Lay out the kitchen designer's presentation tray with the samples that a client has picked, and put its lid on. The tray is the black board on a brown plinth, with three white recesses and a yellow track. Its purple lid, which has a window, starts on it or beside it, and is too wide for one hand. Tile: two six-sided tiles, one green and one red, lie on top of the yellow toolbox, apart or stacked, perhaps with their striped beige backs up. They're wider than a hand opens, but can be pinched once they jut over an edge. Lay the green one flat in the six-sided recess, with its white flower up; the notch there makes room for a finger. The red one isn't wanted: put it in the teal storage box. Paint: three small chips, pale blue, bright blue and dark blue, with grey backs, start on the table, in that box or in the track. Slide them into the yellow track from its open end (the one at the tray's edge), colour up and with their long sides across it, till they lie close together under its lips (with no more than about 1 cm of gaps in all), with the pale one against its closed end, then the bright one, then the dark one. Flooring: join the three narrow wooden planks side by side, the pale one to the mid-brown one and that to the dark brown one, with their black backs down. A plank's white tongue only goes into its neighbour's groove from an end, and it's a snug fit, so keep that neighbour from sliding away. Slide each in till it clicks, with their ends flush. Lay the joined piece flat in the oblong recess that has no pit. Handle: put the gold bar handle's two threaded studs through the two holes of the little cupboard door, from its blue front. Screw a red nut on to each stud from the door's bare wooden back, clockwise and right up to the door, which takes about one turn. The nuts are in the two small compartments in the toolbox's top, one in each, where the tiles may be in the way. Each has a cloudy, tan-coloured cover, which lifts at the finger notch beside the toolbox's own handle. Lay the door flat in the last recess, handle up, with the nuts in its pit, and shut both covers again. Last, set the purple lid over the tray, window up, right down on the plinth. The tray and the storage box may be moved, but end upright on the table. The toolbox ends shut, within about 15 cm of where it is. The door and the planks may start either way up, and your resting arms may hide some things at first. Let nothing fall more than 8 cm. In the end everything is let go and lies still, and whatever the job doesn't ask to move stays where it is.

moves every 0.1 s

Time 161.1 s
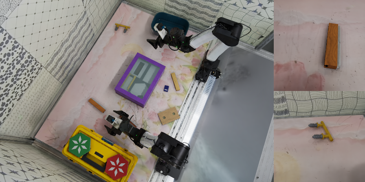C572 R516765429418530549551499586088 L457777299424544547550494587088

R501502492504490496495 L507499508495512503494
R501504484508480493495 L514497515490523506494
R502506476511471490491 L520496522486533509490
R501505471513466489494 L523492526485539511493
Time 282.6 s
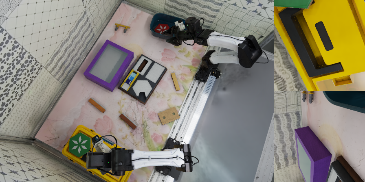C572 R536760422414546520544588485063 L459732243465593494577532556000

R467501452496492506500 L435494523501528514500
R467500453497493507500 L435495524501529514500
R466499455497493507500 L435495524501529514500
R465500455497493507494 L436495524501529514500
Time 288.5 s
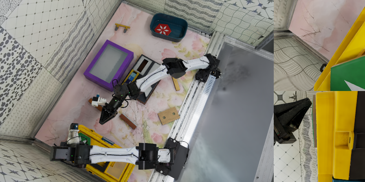C572 R450750288445499417500600500029 L411745262447581524584554502000

R500496501 L490510501
R500496500 L493507501
R500496500 L493507500
R500496500 L494507501
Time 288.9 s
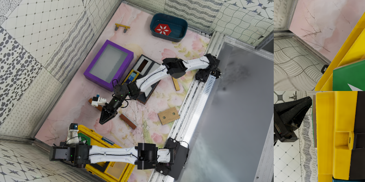C572 R450750288445499417500600500029 L410746262447581524584554502000

R500496501 L494507501
R500496500 L495506501
R500496500 L496503500
R500497500 L497498500
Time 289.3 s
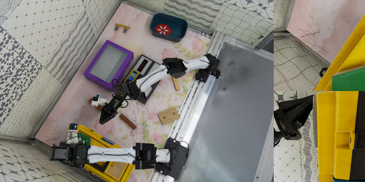C572 R450750288445499417500600499029 L409749262448582524585553502000

R500497500 L498498500
R500498500 L499498500
hold
hold
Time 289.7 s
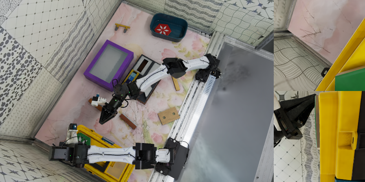C572 R450749288445499417499600499029 L409748262447581524584554502000

hold
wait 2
R499501498 L507499501
R498501497 L513500501
R497502496 L520500501
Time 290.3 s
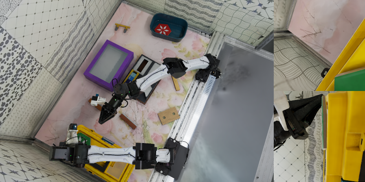C572 R450746287445497417497600498029 L409749262447581524584554502000

R497509495 L526499501
R497518494501499496500 L530499501
R497525494502499494500 L529499501
R496531492503499493500 L528497502
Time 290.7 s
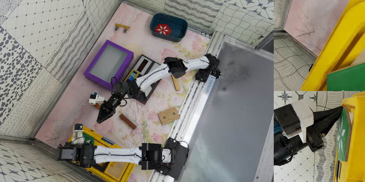C572 R449738287445492417492600496029 L415749262446581525584555502000

R496538491503499492500 L529498502
R496544491503499491500 L530499502
R497552492504499490500 L531500502
R497557492504499489500 L531501502
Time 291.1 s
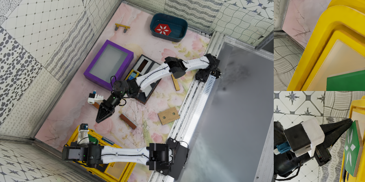C572 R449734287445490417490599495029 L422748262446580525583556502000

R497556492504499489500 L531502502
R497555492504499490500 L530502502
R498550493504499491500 L530502502
R499536494503499493500 L530502501
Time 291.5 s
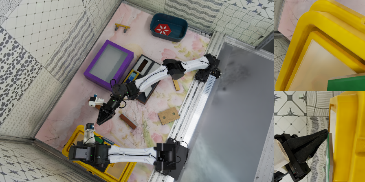C572 R448746286445497416498600498029 L428748263446580525583556502000

R500515497501500497500 L530503501
L530503501
R500494501 L530503501500499497500
R500494501 L523503500500499497500
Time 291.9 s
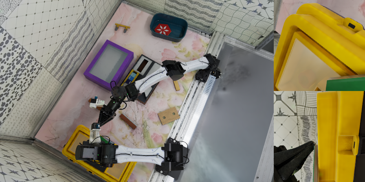C572 R448749285445500416500600500029 L435747263445580525583556502000

R500494502 L518504500500499497500
R500494501 L513505500499499497500
R500495501 L512505500499499497500
R500495501 L512505500499499497500
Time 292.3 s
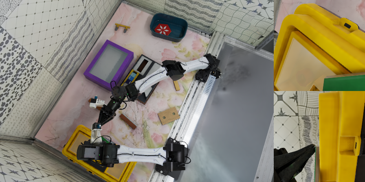C572 R448749285445499416500600499029 L436747263445580525583556502000

R501496501 L512505500500499497500
R501497501 L509496499500499497500
R500496501 L504487497500500497500
R500492501 L509473493
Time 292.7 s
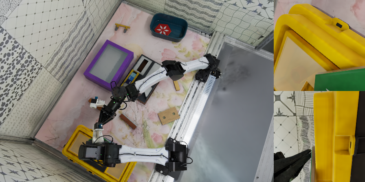C572 R449751285445500416500600499029 L438747263447581524584554502000

R500491501 L513462488
R500491501 L519456486
R500491500 L524453484
R500491501 L518464491
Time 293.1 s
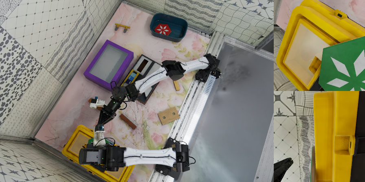C572 R449751285445500416500600499029 L443734259447582522584554503000

R500491501 L511478497
R500491500 L506493501501503499500
R500492500 L501496501
R500492500 L498494501
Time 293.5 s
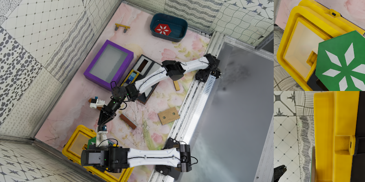C572 R449750285445500416500600499029 L446732258449583523585552503000

R500492500 L496493501501502502500
R500493500 L495494500501502502500
R500496501 L496497500
L498500500
